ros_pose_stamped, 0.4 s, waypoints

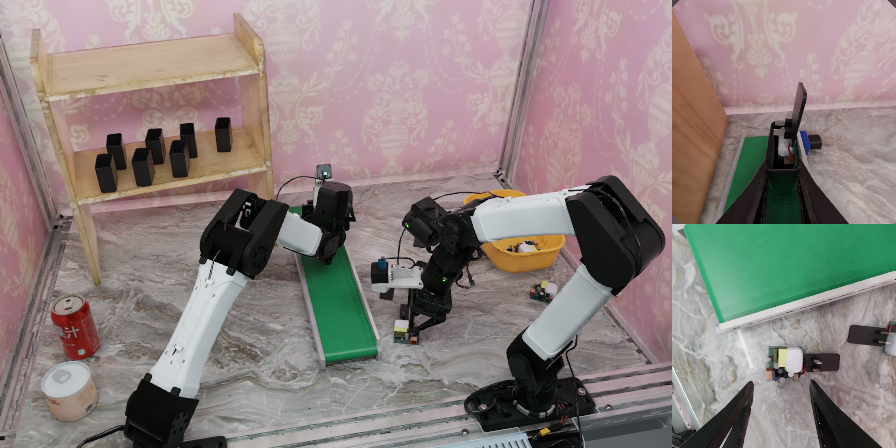R 191 -154 57, 12 30 -94, 96 -28 4, 60. L 548 -43 86, 97 -7 -24, -7 -100 -1, 28. Camera -587 152 852, 80 -16 -58, -20 -98 0
right_pose: {position: {x: 0.1911, y: -0.1535, z: 0.0573}, orientation: {x: -0.787, y: -0.594, z: -0.143, w: 0.085}}
right_gripper: {position: 0.0597}
left_pose: {position: {x: 0.5475, y: -0.0434, z: 0.0858}, orientation: {x: 0.786, y: -0.030, z: 0.617, w: 0.018}}
left_gripper: {position: 0.0279}

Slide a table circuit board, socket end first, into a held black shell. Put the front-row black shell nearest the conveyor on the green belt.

right_pose: {position: {x: 0.1977, y: -0.1458, z: 0.0344}, orientation: {x: -0.799, y: -0.578, z: -0.147, w: 0.080}}
left_pose: {position: {x: 0.5461, y: -0.0425, z: 0.0701}, orientation: {x: 0.788, y: -0.034, z: 0.614, w: 0.018}}
left_gripper: {position: 0.0214}
